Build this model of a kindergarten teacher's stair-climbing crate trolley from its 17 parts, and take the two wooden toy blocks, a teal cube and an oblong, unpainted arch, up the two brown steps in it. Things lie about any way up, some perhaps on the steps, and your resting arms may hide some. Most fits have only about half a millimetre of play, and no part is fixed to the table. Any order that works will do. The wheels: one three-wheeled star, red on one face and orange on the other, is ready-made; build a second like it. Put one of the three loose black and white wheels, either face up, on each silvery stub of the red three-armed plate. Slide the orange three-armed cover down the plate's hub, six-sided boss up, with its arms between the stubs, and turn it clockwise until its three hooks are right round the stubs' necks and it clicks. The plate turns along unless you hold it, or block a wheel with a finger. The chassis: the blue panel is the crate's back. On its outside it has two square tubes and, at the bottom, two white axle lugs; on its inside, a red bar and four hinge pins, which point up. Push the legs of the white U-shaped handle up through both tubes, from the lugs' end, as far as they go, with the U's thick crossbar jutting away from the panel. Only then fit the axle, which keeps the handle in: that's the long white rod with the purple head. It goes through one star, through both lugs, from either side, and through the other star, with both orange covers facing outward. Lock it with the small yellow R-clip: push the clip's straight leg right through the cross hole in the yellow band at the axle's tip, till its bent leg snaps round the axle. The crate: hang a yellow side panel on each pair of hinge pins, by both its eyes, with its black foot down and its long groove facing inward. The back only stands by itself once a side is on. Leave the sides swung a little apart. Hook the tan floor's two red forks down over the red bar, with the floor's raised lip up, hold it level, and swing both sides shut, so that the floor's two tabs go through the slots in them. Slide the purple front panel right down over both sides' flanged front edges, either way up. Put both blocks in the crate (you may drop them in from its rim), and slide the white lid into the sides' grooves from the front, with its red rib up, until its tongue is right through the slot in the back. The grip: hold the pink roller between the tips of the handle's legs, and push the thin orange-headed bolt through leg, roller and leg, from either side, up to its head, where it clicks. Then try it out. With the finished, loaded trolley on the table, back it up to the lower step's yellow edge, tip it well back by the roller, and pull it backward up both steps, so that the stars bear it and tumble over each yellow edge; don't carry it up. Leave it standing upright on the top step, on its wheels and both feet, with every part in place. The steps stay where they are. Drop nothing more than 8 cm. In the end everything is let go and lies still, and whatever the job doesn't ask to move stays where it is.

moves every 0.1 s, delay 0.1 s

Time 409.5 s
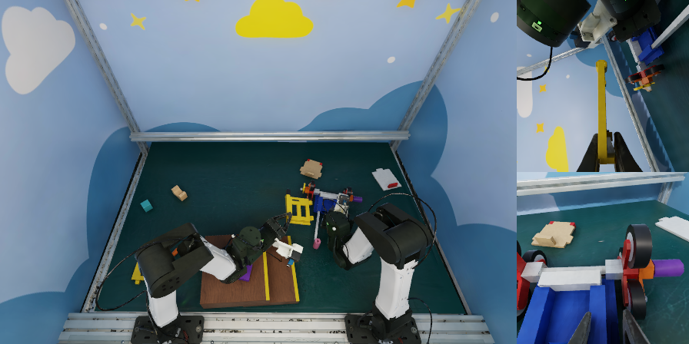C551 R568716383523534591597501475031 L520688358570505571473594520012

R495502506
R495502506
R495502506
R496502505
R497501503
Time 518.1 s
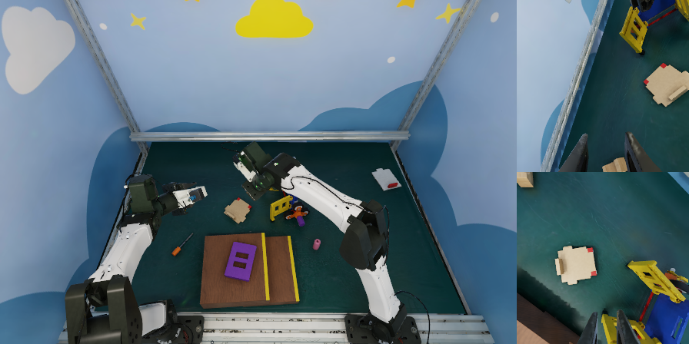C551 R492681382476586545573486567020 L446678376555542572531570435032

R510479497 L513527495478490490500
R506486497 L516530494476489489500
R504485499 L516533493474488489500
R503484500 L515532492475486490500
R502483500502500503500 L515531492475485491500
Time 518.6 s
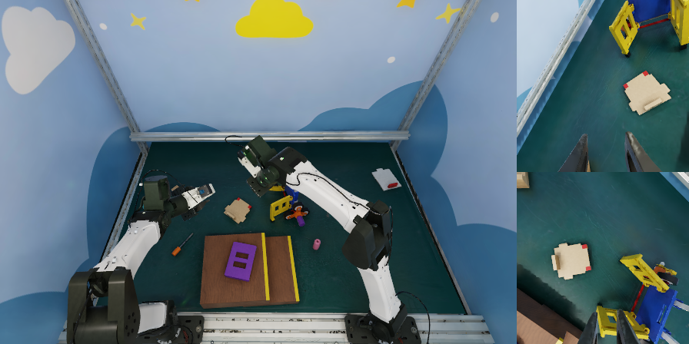C551 R495678382478587544574486566020 L452687375553554565546546424032

R502484501502500503500 L515532491475484491500
R501485501502500503500 L514533491475484492500
R501490501 L513534490476483493506
R500497500 L513534490476482494506
R499503499 L514533490478482496506
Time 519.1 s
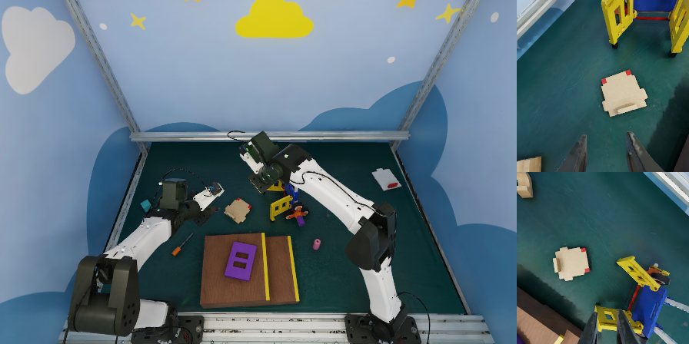C551 R496673382475585547575486565020 L459698372548567557562519424038

R498504499 L512532491480483497500
R499504499 L509528492483485498500
R499504500 L506523495487488499512
R499504500 L505518497491491499512
R499504500 L505515498494493500507
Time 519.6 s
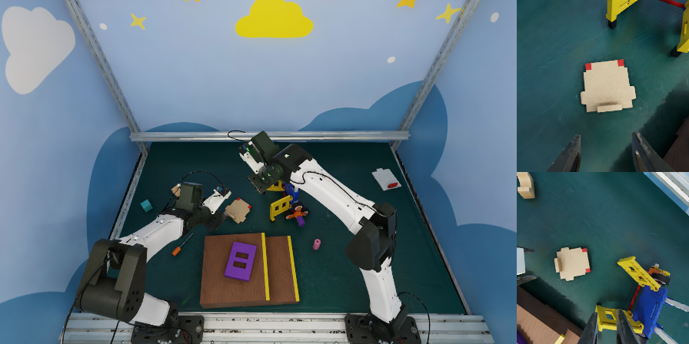C551 R495673382475585546575486565020 L463708370542576550574503432052

R499504500 L505511500496495500500
R500504500 L505510501497496500500
R500504500 L505509501498497500500
R500504500 L506508502498497500500
R500504500 L506506502
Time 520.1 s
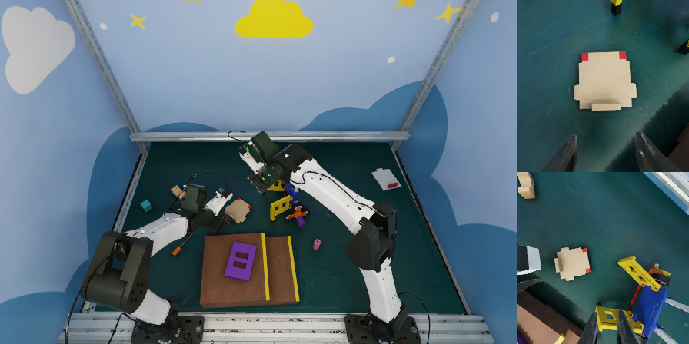C551 R495673382475585546574487565020 L464712370540579547577499436053

R500504500 L505504502
R500503500 L504501502
R500503500 L504499502
R500503500 L503500501
R500503500 L503500501
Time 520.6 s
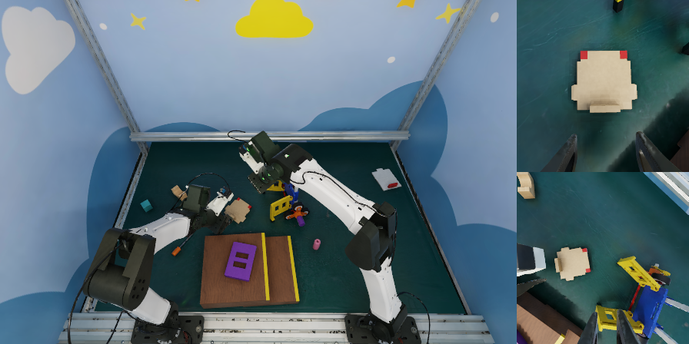C551 R495673382475585546574487565020 L465713370540579547578498437053

R500503500 L503500501
R500503500 L503500500
R500503500
R499502500
hold
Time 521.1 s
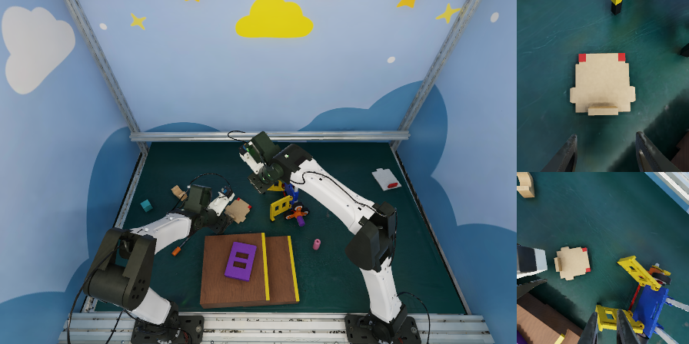C551 R495674382475585546574486565020 L466712370539579548578499437053

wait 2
L502506503
L504512507
L506516509
L506513510
L506507510502500501500
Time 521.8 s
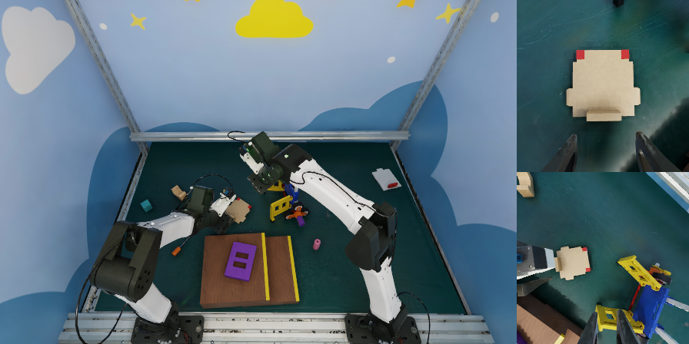C551 R495674382475585546574486565020 L467717372539580546578499437052

L505505509
L505502509
L504503508
L503504507
L504505507
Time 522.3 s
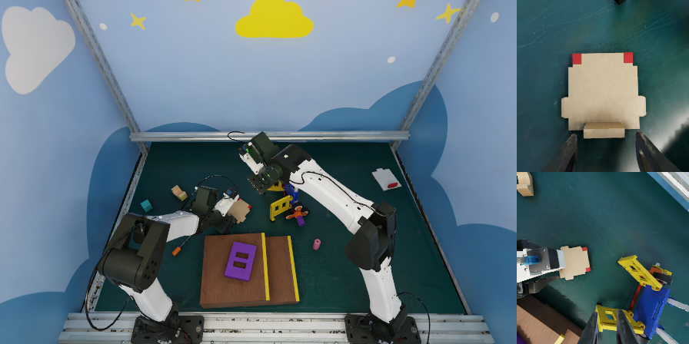C551 R495674382476586546574486565020 L468720374538580547578500437053

L503503507
L503500505
L502498504
L501498503
L501498502
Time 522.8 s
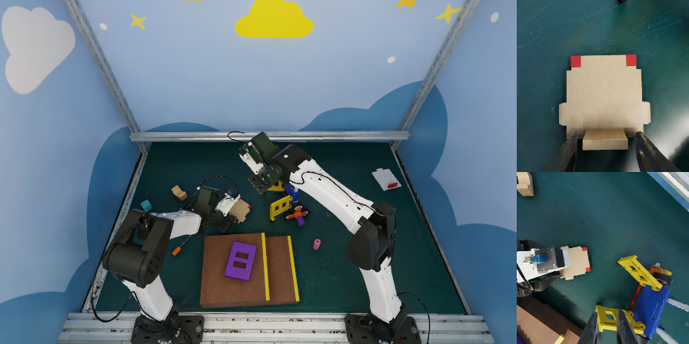C551 R495674382476586546574486565020 L469722375538579547578500437053

hold
hold
hold
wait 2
L500500500500500500488
L500500500500500500488
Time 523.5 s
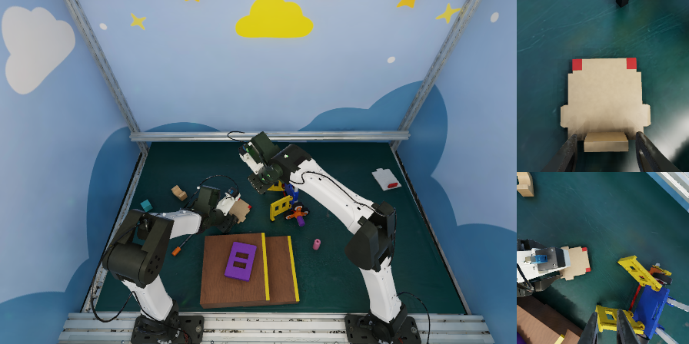C551 R495674382475585546574486565020 L469721376538579548578501437050

L500501500500500500493
hold
hold
hold
L500500499500500500460
L500500499500500500460
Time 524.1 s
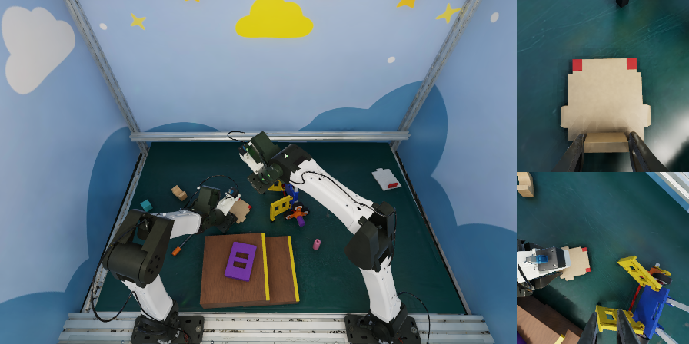C551 R495674382475585546574486565020 L469721376538579548578501437036

L500500499500500500466
L500500499500500500466
L500500499500500500466
L500494499
L500489499
L500481499
L500474499
L500476499
L500481499
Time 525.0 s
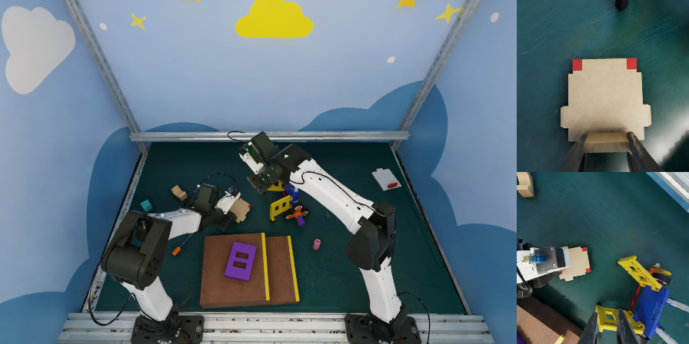C551 R495674382475585546574486565020 L470718376538579548578501437036

L499490497
L499494496
L499493498
L499492499
L500492500
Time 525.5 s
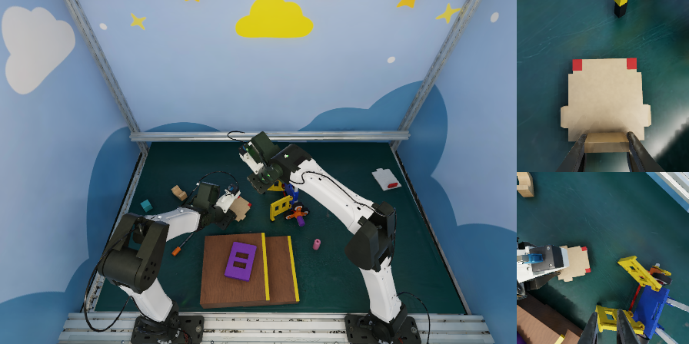C551 R495674382475585546574486565020 L470717375538580547578500437036

L500493501
L500495501
hold
hold
hold
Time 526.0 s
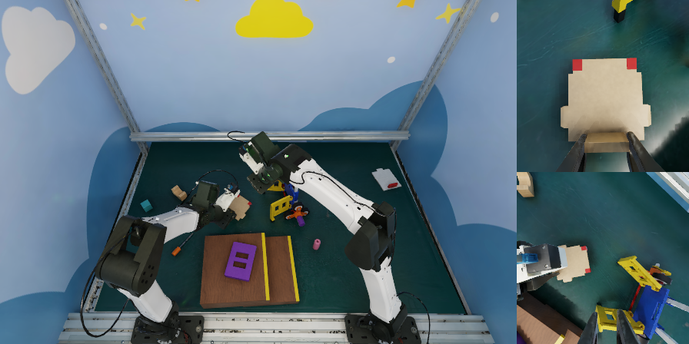C551 R495674382475585546574486565020 L470715375538579548578501437036

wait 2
R504487506503502502500
R508475513506503505500
R515459519510505508500 L499486501
R522448524513507510500 L499472501499500501490
R526434525516508513500 L499453499499501501490
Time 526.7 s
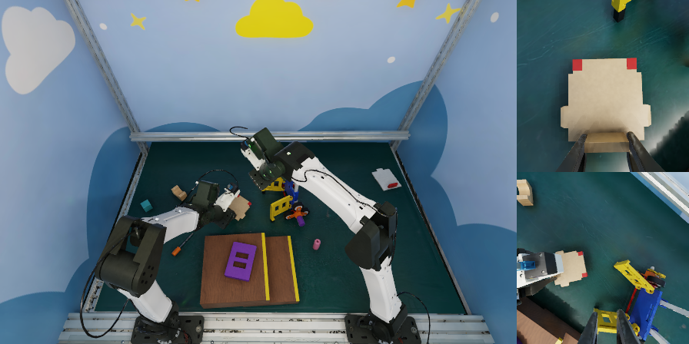C551 R498670386474583550577487562020 L470712376538579548578500437036

R528419523519508515500 L499443495499503502490
R519431515517505513500 L497464491497503502490
R520433512517505512500 L495468481494505504490
R522436512516505511500 L494469473491508505490
R526436513516506511500 L500463471491515507490
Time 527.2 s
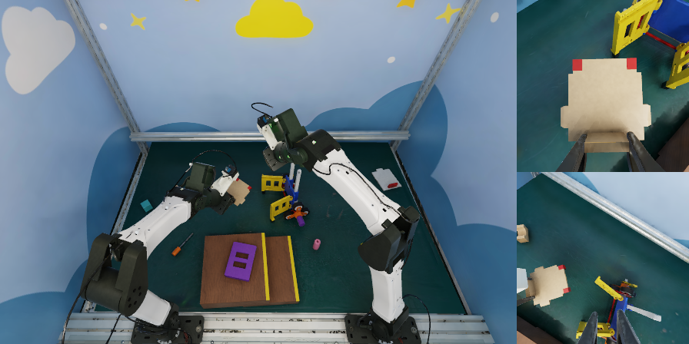C551 R506650393469570564583487554020 L470691376538579548576503435036

R530432513518507511500 L507456473493520507490
R522444507515505509500 L516482485492525507490
R512457501512502507500 L522513494490528508490
R505470500508501505500 L526543502487527508490
R503479500506500504500 L526558505487525507490
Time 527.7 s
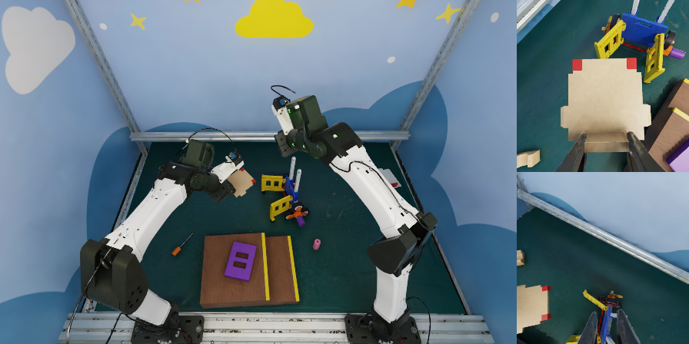C551 R512638396469561573587488548020 L474676376543581541561507421036

R503481500505500503500 L525553507491522505490
R503482500505500503500 L526543510495520502490
R503483500505500503500 L528539513497519500490
R503485499504500503500 L527538513498517499490
R503488499503501502500 L529539513498515499490
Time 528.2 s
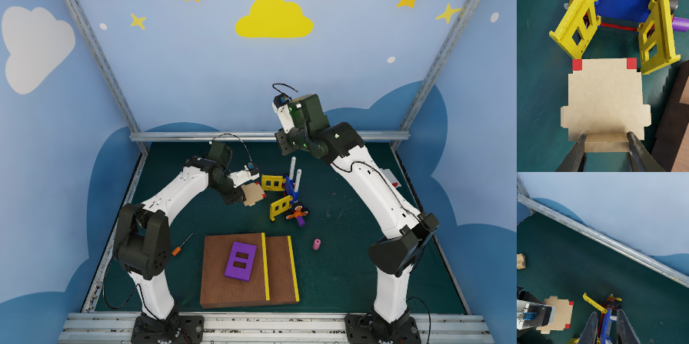C551 R513634396467557575587488547020 L482695381543588521540502409036

R501496500 L529536511498514498490
R500503501 L529531510499513498490
R499505501 L527526507499511498490
R499505501 L524522504498508498490
R499505501 L522518503498507498490
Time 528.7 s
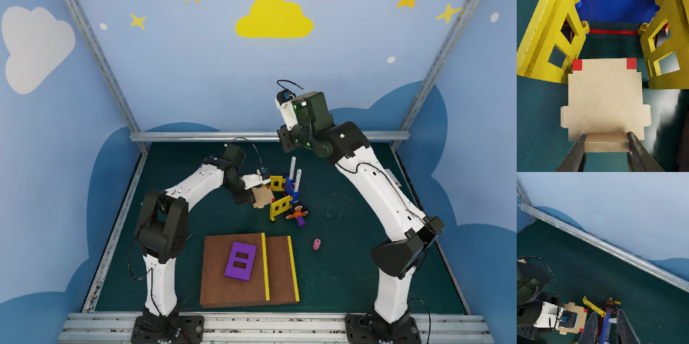C551 R513632396467555576588488547020 L490703385544588516530502405036

R499505501 L519517501498506498490
R499505501 L515517500497505498490
R499505501 L514517499497504498490
R499505501 L514516499496504498490
R499505501 L515515498496504498490
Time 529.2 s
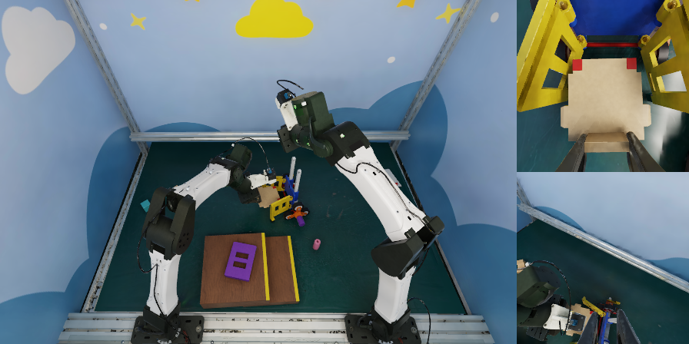C551 R513632396467555577588488546020 L495705387545588516527503404036

R499505501 L515515498496503498490
R499505501 L512515496496503499490
R499504501 L509516495496502499490
R499504501 L506515496495502499490
R499504500 L505515496495502499490
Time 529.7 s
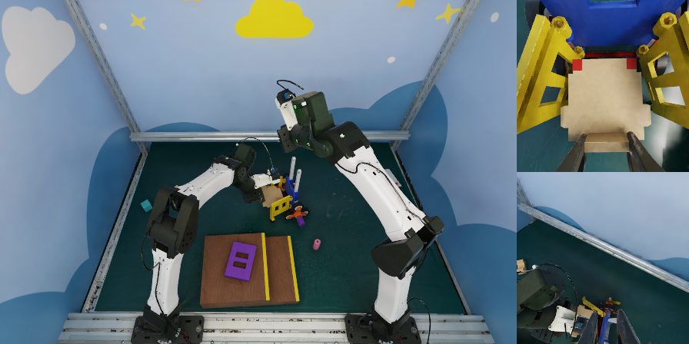C551 R513632396467555577588488546020 L498705387546587516525504403036

R499503500 L504515496495501499490
L504516495495501499490
L503514495496501499490
L502510496497501499490
L502505497
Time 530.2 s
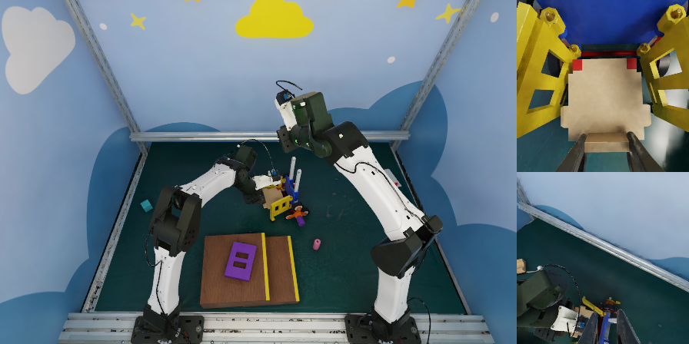C551 R513633396467556576588488546020 L498708387547588513525501403036

L501503497
L500503498
L499503498
L499502498
L499502499
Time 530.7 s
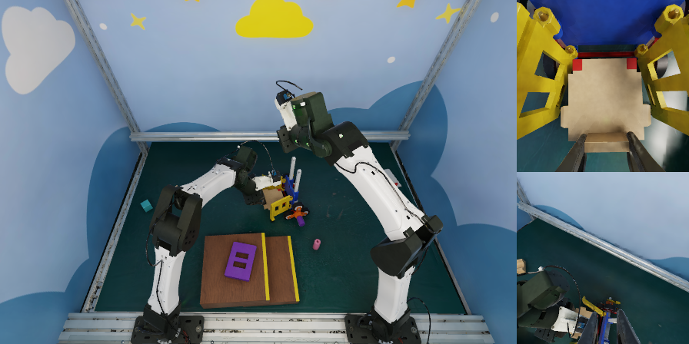C551 R513633396467556576588488546020 L499709387548587512524500403036

hold
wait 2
L503500501
L506500502
L509499503
L510497504
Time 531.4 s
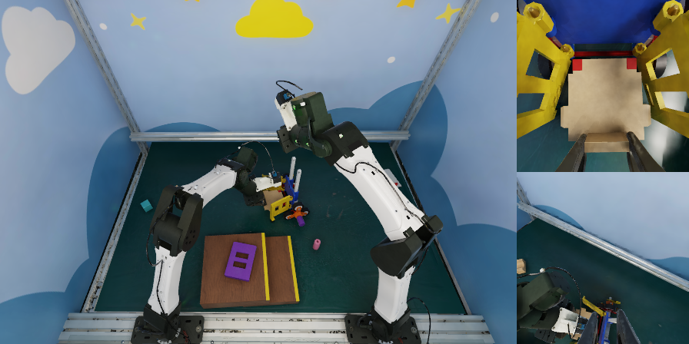C551 R513633396468556576588488546020 L500710386547587511524499403036

L508494506
L507492507
L507492508
L507493507
L505496505
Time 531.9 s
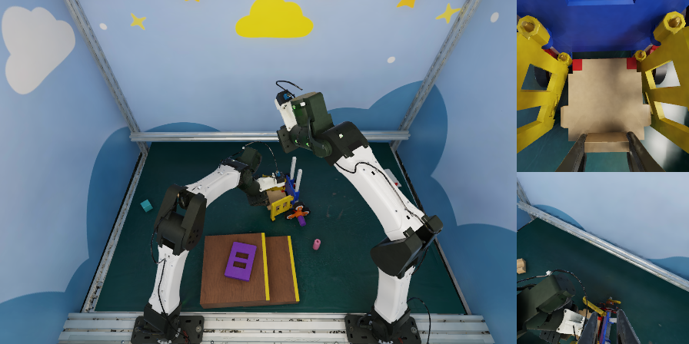C551 R513633396468556576588488546020 L503710387548587511524499403036

L502499503
L500499503
L500498503
L500498503
L500498503
L500498503
L500498502
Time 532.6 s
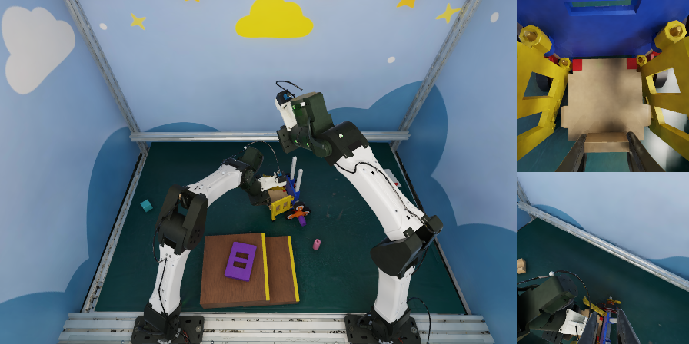C551 R513633396468556576588488546020 L504710387548587511524499403036

L498498502
L498499501
L497499501
L498500500
hold
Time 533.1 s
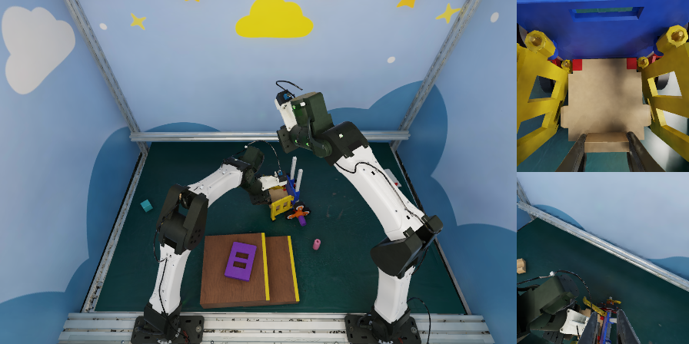C551 R513633396468556576588488546020 L504710388547587512524500403036

hold
hold
L501500500
L502500500500498499490
L502500500
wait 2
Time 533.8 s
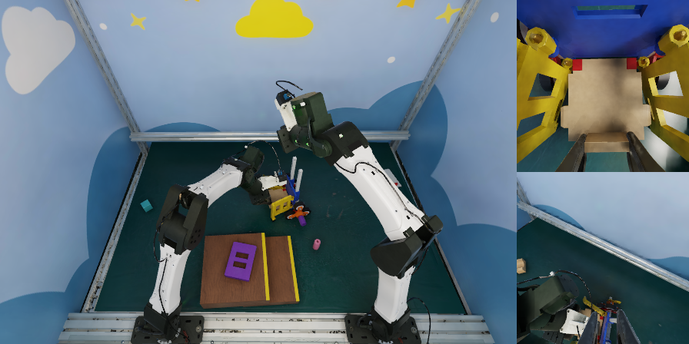C551 R513633396468556576588488546020 L504710387547587512526499403036

hold
hold
hold
hold
hold
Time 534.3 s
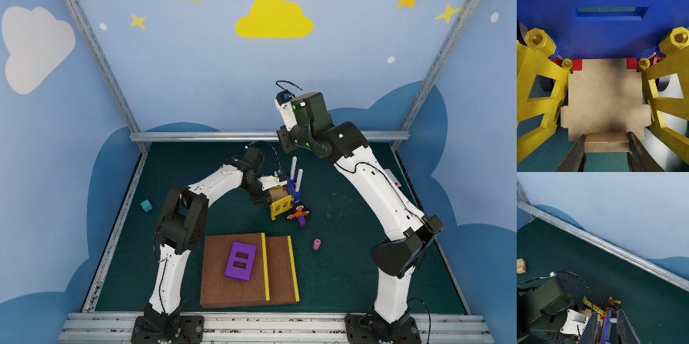C551 R513633396468556576588488546020 L504710388547587512526499403036

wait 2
L500498500
L500499500
L501501500501501500490
L501502500
L500503500
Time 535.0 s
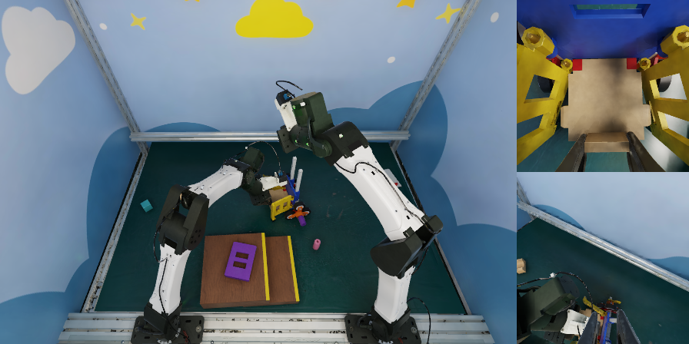C551 R513633396468556576588488546020 L504711388548587513526500403036

L500503500
L500503500
L500503500
L500504500
L500504500
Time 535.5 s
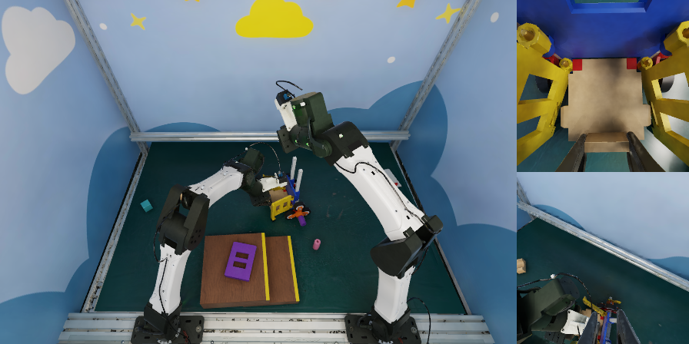C551 R513633396468556576588488546020 L505711388548587513526500403036

L500504500
L499505500
L499506500
L499506499
L499504500
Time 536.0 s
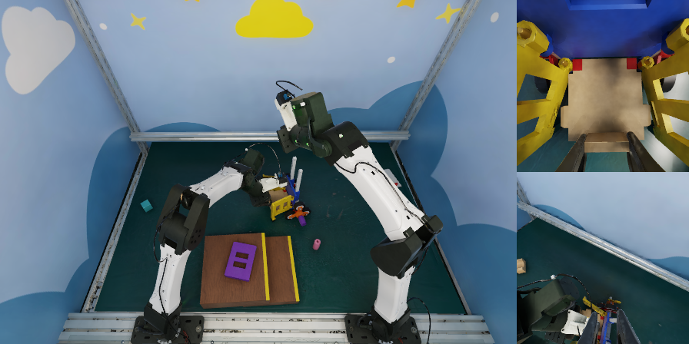C551 R513633396468556576588488546020 L505712388548587513526501403036

L499504500
L499503499
L499503500
L499503500
L499503500
L499503499
L499503499
L499503499
L499503500
L499503500
L499503499
R495488496503498504500 L500502499
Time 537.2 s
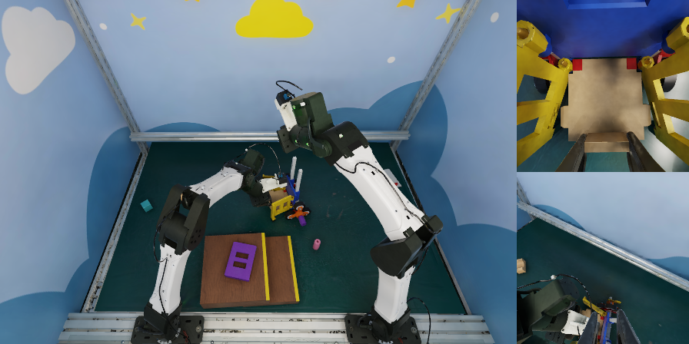C551 R513633396468556576588488546020 L505712388548587514525501403036

R489475491507496507500 L500500499
R486482482509493511500
R484486471512490516500
R488493466512489516500
R490487472514491517500
R490488479514492517500
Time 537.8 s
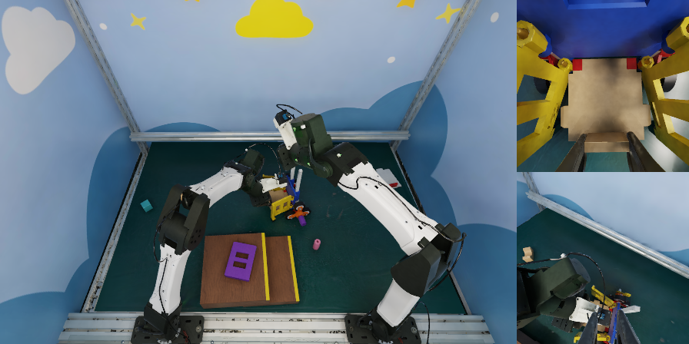C551 R512644387460554574585491552020 L505712388548587514525501403036

R491497481512493515500
R493504481510493513500
R494505481510493512500
R495503481510493512500
R495502481510494512500
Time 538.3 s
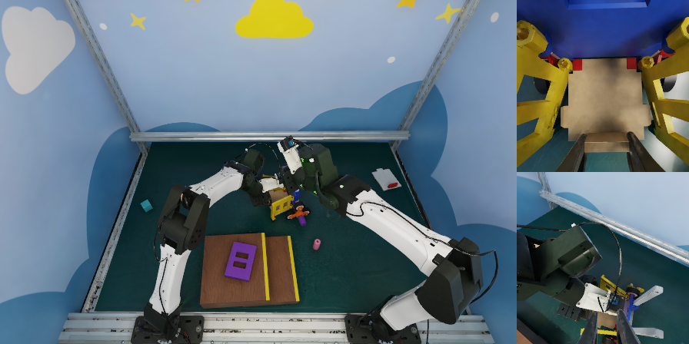C551 R514660379454551573583495556020 L505712388548587513525501403036

R495503481510494512500
R493491487510495511500
R494492488510495511493
R495495487510495511493
R498506482509494511500
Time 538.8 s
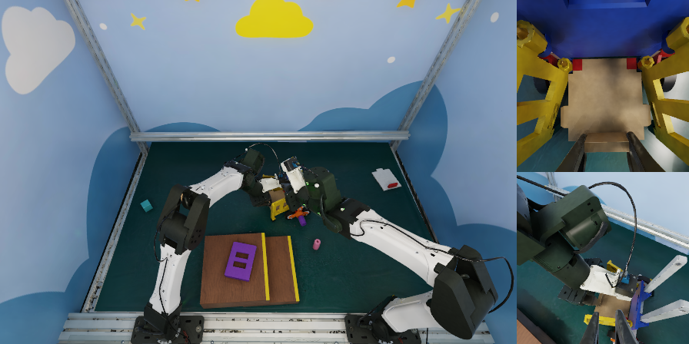C551 R515670374451547573582496558016 L505712388548587513525501403036

R499511480508494510500
R498509481508494511500
R498507482509495511500
R494492489509495511500
R494494491510495511494
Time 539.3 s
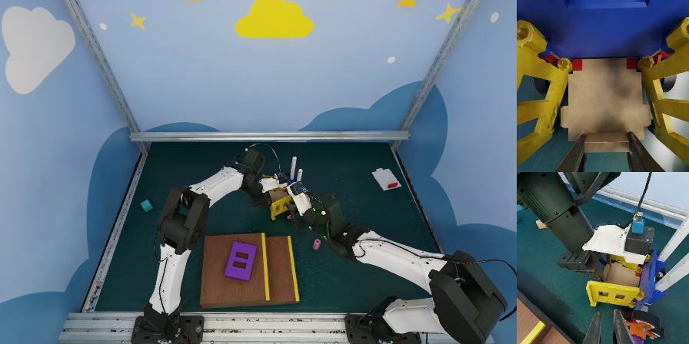C551 R519687366448547571580498560014 L505712388548587513525501403036

R493494492510495511494
R496504489508496509500
R495503490507496508500
R489498498507496508492
R485495504507496508492
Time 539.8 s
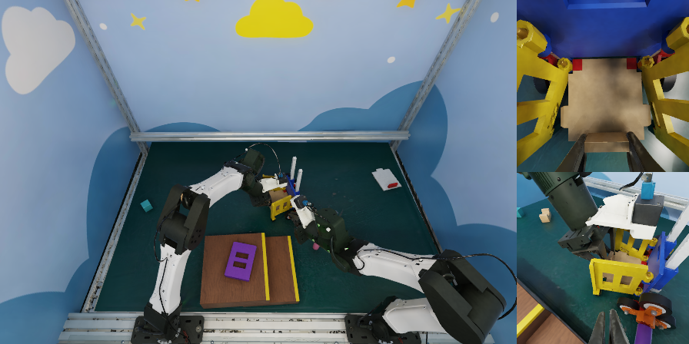C551 R520694362445542572579499561004 L505712388548587513525501403036

R483493507506496507500
R484492506506496507500
R486489505506496507500
R486488504506497507500
R486488504505497506500
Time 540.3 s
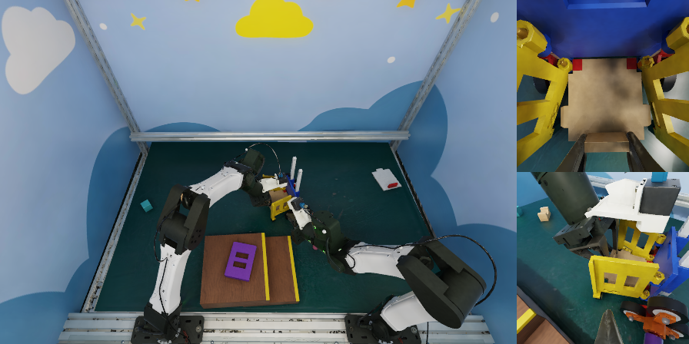C551 R518699364444540572579499562000 L505712388548587513525501403036

R487490504505497506500
R488489504505497506500
R489486504505497506500
R489483503505497506500
R490482502505497505500
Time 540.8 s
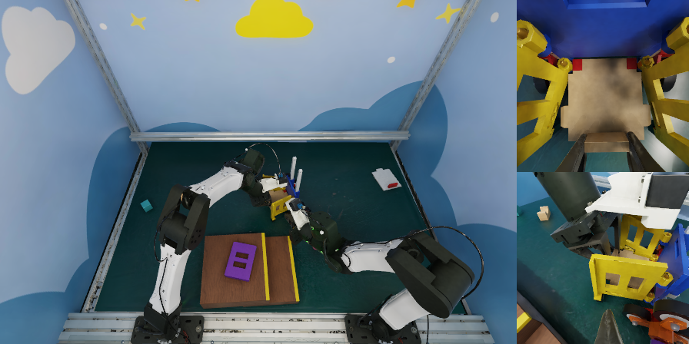C551 R517701365443539572579500562000 L505712388548587513525501403036

R490483502504497505500
R491484502504497505500
R491484502504497505500
R491485502504497505500
R493487502503498504500
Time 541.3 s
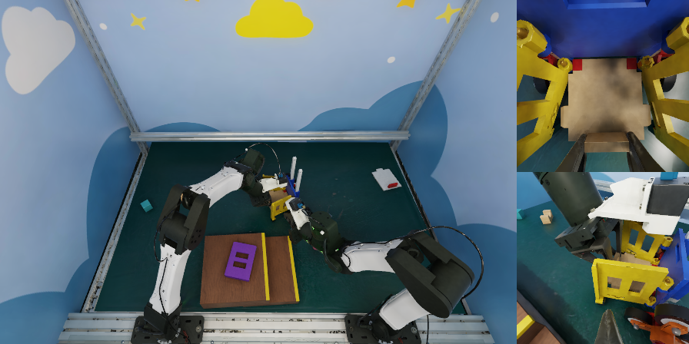C551 R516699365441537572578500563000 L505712388548587513525501403036

R495490501502499503500
R497495501
R499498500
hold
hold
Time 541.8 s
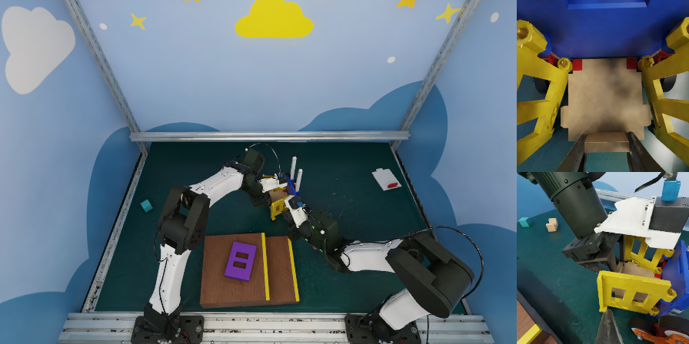C551 R514697365439534572577501564000 L505712388548587513525501403036

hold
R497502504
R493504508
R489506513
R488509515
R492507514
R495505513
R496503512
